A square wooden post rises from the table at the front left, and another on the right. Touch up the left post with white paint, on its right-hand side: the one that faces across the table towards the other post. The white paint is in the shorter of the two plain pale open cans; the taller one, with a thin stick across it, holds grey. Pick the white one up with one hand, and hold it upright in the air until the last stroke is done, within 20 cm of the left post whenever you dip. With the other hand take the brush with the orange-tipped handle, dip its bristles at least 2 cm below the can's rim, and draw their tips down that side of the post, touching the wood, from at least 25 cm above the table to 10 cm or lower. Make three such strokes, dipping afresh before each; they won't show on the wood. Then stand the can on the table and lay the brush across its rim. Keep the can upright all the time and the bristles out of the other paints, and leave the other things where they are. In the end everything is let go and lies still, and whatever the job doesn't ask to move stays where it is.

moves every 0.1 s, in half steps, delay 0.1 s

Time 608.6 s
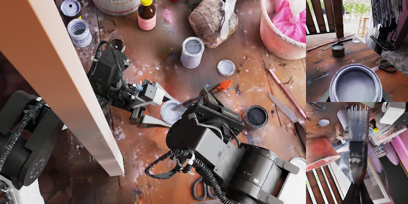C572 R523668315496550586415453523006 L511713315594516471470500405056

R486456468509488572494
R481458470509488574494
R472462468509486574494
R467464465507484576494
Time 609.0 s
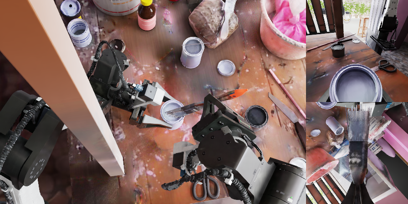C572 R525664311480545587430432519006 L511713315594516471470500405056

R458464462508482578494
R453462458508480578494
R447464457508478580494
R445464457508478580494
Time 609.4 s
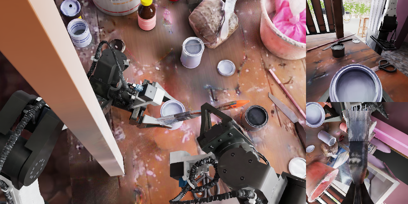C572 R522665306465536586449415515006 L511713315594516471470500405056

R441466456508478580494
R438464455508478580494
R443460460509480572494
R451456464509484564494
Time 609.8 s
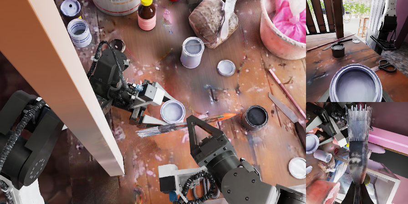C572 R514668301451525584469405510006 L511713315594516471470500405056

R458452471508488552494
R462460476505490540494
R467472481503494530494
R474478484502496524494
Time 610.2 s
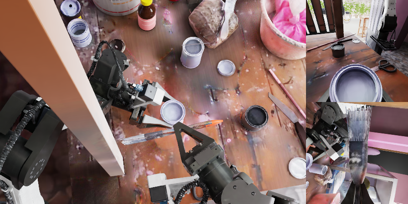C572 R508665298444516581483402507006 L511713315594516471470500405056

R480476484501498522494
R484472485503500522494
R484470483503500524494
R484466485503500524494
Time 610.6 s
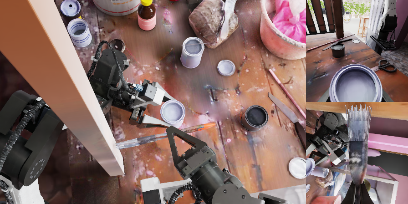C572 R505667296443516581483402507006 L511713315594516471470500405056

R487464487503500524494
R484464485502498524494
R484464483502496524494
R484462485502494524494
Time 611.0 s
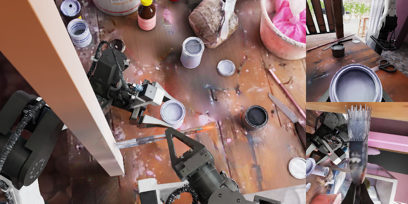C572 R505667296446516583483402507006 L511713315594516471470500405056

R484462485502492524494
R482462486502492524494
R484462485502492524494
R485462487502492524494
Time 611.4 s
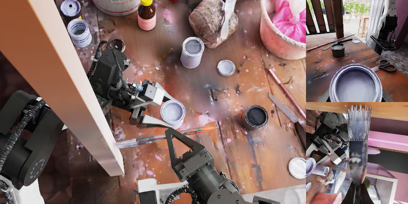C572 R505667296446515583483402507006 L511713315594516471470500405056

R485462489502492524494
R485464489503492522494
R485468489502490518494
R485472489502490516494
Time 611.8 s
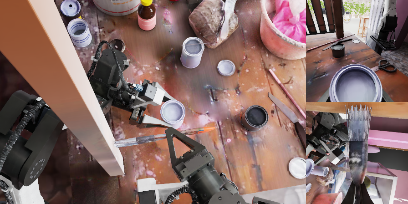C572 R505666296447513584487401507006 L511713315594516471470500405056

R485476489501490514494
R485476489501490514494
R485484487503490512494
R485492487506490507494
R486516485508490498494
R486542483510488491494
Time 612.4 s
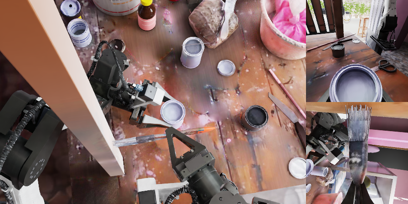C572 R505665296447512584488401507006 L511713315594516471470500405056

R486572483509488486494
R486598483506488480494
R486598483504488474494
R486616483501488469494
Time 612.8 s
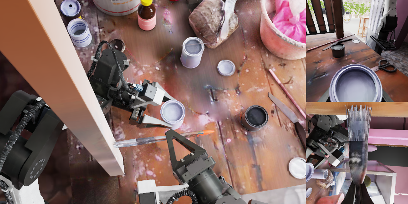C572 R505669295447506585494400504006 L511713315594516471470500405056

R487628480499488467494
R487622480497486468494
R487632478496486466494
R487630478495484468494
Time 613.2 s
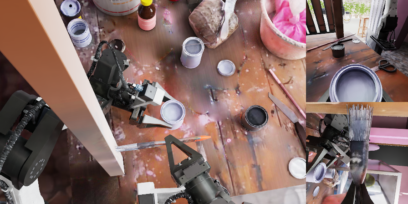C572 R505680295449508585493400505006 L511713315594516471470500405056

R487618478497484470494
R489624478495482468494
R488622476496482472494
R489610478496482474494
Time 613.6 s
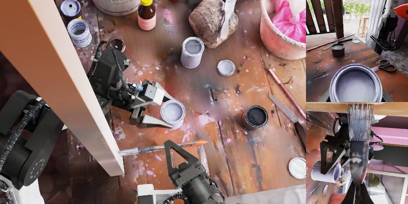C572 R505692295450512586489401507006 L511713315594516471470500405056

R489614478496482474494
R489604478495482479494
R489594478495482481494
R491586478496482482494
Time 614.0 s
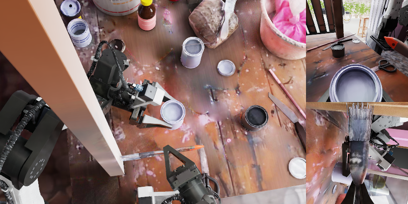C572 R505706295451516586484402509006 L511713315594516471470500405056

R489572478496482484494
R491564479497482486494
R491558479496482484494
R491552478496482484494
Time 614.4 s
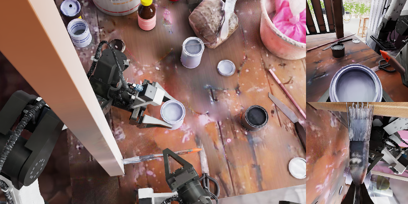C572 R505714295452517586483402510006 L511713315594516471470500405056

R491550478496482482494
R491552478496482482494
R491552478495480481494
R491554478497480478494
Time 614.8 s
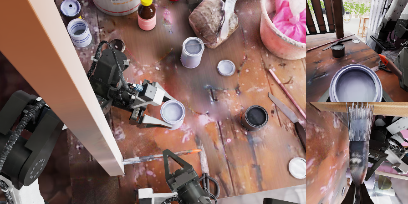C572 R505716295452517586485402511006 L511713315594516471470500405056

R491554478497480478494
R491550478497480478494
R491544478497480476494
R491536478497480478494
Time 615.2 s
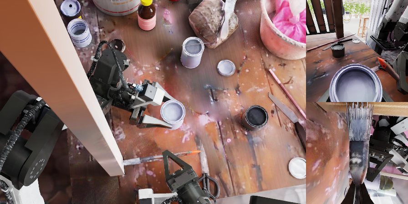C572 R505719295451517586486402511006 L511713315594516471470500405056

R491536478497480478494
R491536478497480478494
R491536479497480478494
R491536479497480478494
R491536478497480478494
R491536478497480478494
R491536478497480478494
R491536478497480478494
R491536478497480478494
R499532480497480478494
R508528480497482476494
R529506483497482470494
R549482489498486464494
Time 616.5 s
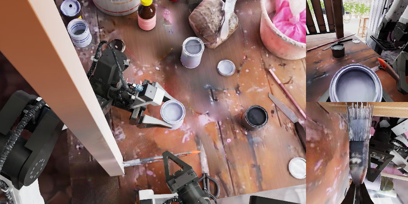C572 R505719294450518585484402512006 L511713315594516471470500405056

R566448503498494449494
R580442518499506434494
R590460534496514413494
R590476545495516399494
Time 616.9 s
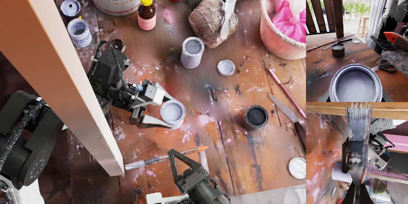C572 R508700293444517581483402509006 L511713315594516471470500405056

R592482552493518389494
R596472558493518389494
R588470560494516393494
R581480557492514395494
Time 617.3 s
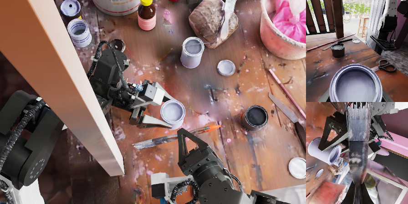C572 R513685302458531585457410512006 L511713315594516471470500405056

R570498554490514396494
R558506556489516398494
R551514552489516402494
R552516547494518411494
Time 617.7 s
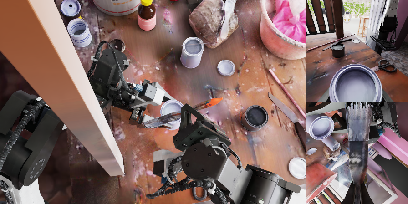C572 R514675311474544586432428515006 L511713315594516471470500405056

R556518538496516421494
R555524532498516429494
R552524529499516433494
R547522526498516439494
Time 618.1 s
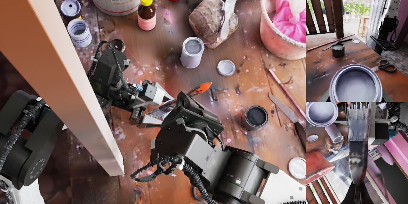C572 R512674316487549586418446518006 L511713315594516471470500405056

R548520522499516443494
R550518519500514447494
R550518519502516448494
R548520520502516448494
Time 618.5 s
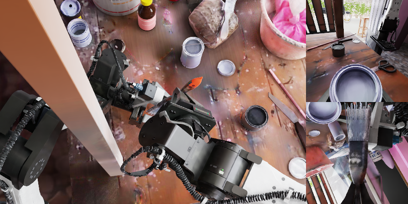C572 R510675318493552585413455520006 L511713316594516471471498404056

R548520522503516450494
R554518518504516454494 L501498496
R560516519505516460494 L501498494
R561512517505516462494 L501498494
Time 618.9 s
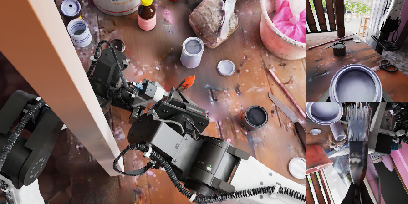C572 R508676319496553585410460520006 L511713316594517472472498404056

R561512517505516462494 L501498494
R561512517505516462494 L501498494
R562512518505516462494 L501498494
R561512517506516464494 L501498494
R559510517506516466494 L501496494
R557506515507516468494 L500496492
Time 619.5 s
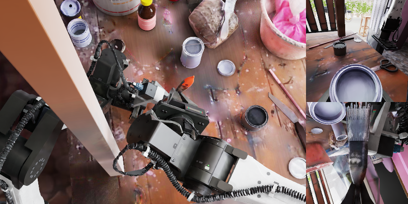C572 R509677319498553585409463520006 L511714317595517473472498404056

R557506515507516470494 L500496492
R557506515507516470494 L500496492
R557504515508516472494 L500496492
R557504515508516472494 L500496492
R563502508508516472494 L500496492
R571498498508516472494 L500496492
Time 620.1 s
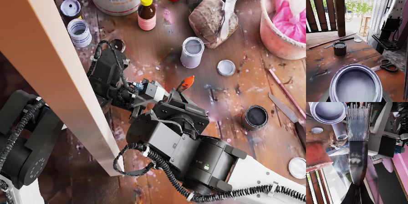C572 R509677319498553585409465520006 L511714317595517473473498404056

R580492483506516474494 L500496492
R573490462504510481494
R556488458502504489494 L496502509497494503490
R547480464 L496504511497494505490
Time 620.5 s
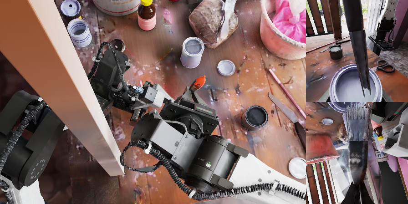C572 R517678319510551586407475526006 L511713314594515468468501405056

R532482472 L496504509495494505490
R520490487 L497504507495494505490
R510498500 L497504507495494505490
R510498500 L497504507495494505490
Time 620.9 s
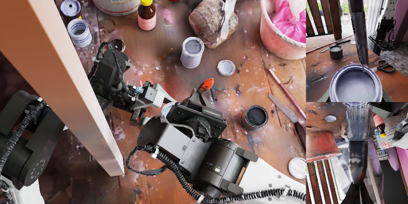C572 R520676318511550586407474527006 L511712314594515468468501405056

R501500504 L497504507497496505490
R494502508 L497504505
R488504511 L499502504
R484506510
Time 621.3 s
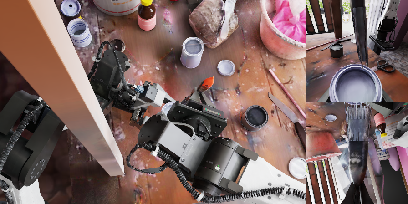C572 R520676319512550586407475527006 L511713314594516469469499405056

R485500508 L500496502
R485494506 L500496502
R483492506 L500494502
R481494506 L500494502
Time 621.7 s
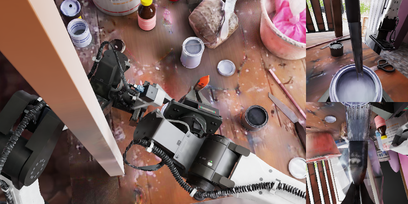C572 R518678320512550586407476527006 L511714315594517470470497405056

R484496504 L502494501
R490494500 L502494501
R494490499 L502494501
R494490499 L502494501
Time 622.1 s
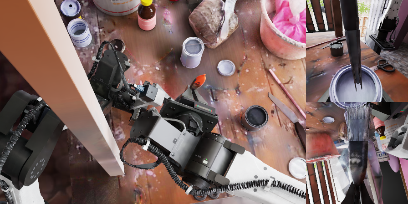C572 R517679321512550586407476527006 L511714315594517470470497405056

R493490497 L500496500
R495490497
R495490497
R495494497
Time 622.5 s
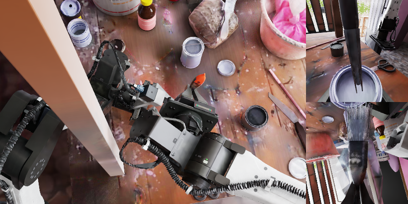C572 R517678321512550586407476527006 L511714315594517470470498405056

R497494497
R497496497
R500498498
hold
R496512501497500497494
R492524502494498493494
R489540505493500489494
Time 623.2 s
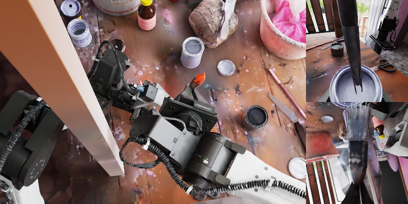C572 R516678321512549586407475527006 L511713315594517470470499405056

R487554505491500486494
R489556505491500486494
R493546504491500488494
R495536503493500489494
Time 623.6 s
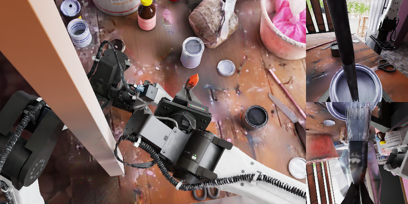C572 R515684322514551585406481527006 L511713315594517470470499405056

R497534503494500491494
R496534501494500491494
R496532501494500491494
R496534501494500491494
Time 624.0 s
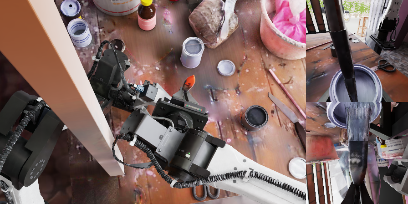C572 R514687323515552584405484527006 L511713315594517470470499405056

R496532501494500491494
R498526500496500493494
R498520500497500495494
R500516500
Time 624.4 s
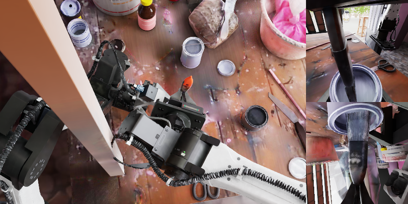C572 R514689323516553583405487527006 L511713315594517470470499405056

R500516500
R500516500497500495494
R500516500497500495494
R500514500
R502510500
R501504498
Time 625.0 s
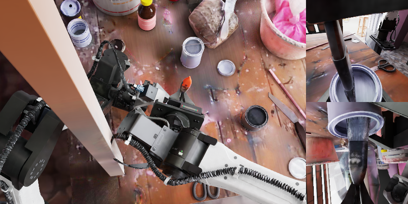C572 R513690323517553583405488527006 L511713315594517470470499405056

R501502498
R501502498
R504502499
R504502499
R504502499
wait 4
R503490497500500502494
R505476497503500505494
R515444492508500517494
R522412487514500525494
R532388480517500537494
R541380474519498545494
R544402469516498550494
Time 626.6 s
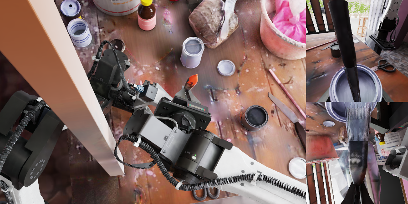C572 R515681321512551585406478526006 L511713315594517470470499405056

R537428467512496553494
R524442470512494559494
R514446472511494565494
R506444472510492570494
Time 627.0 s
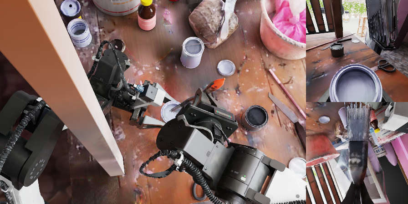C572 R522671316499548587412459522006 L511713315594517470470499405056

R500442471511492573494
R493446471511492575494
R487450470509492576494
R479454470510490578494
